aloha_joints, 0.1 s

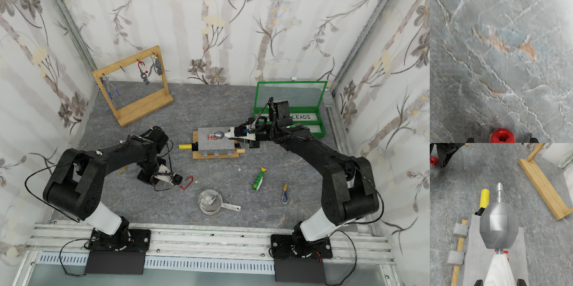R joints 17 91 59 -13 -50 -72, 336 -64 178, 19 87 -46, 87 6 49, 24. L joints -22 90 47 -45 0 88, 227 220 19, 1 0 -100, -94 34 -1, 38. Camera -149 -6 903, 53 0 -85, 3 -100 1
[-0.381, 1.566, 0.813, -0.778, 0.006, 1.528, 0.40, 0.304, 1.592, 1.033, -0.232, -0.876, -1.259, 0.25]

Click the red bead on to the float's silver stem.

[-0.381, 1.578, 0.815, -0.770, 0.010, 1.540, 0.40, 0.304, 1.592, 1.033, -0.232, -0.876, -1.259, 0.00]
